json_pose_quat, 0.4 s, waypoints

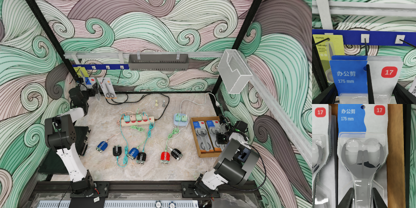R 283 -482 55, 44 -1 -90, 2 -100 3, 29. L 604 407 250, 100 -1 0, -1 -100 2, 84. Camera -108 -69 883, 64 1 -77, 0 -100 -1
{"right": {"position": [0.283, -0.482, 0.055], "rotation": [0.011, 0.974, 0.013, 0.224], "gripper": 0.029}, "left": {"position": [0.604, 0.407, 0.250], "rotation": [0.011, 0.708, 0.007, 0.706], "gripper": 0.084}}

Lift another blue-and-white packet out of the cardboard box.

{"right": {"position": [0.283, -0.482, 0.054], "rotation": [0.011, 0.974, 0.014, 0.225], "gripper": 0.023}, "left": {"position": [0.608, 0.407, 0.251], "rotation": [0.011, 0.706, 0.006, 0.708], "gripper": 0.079}}
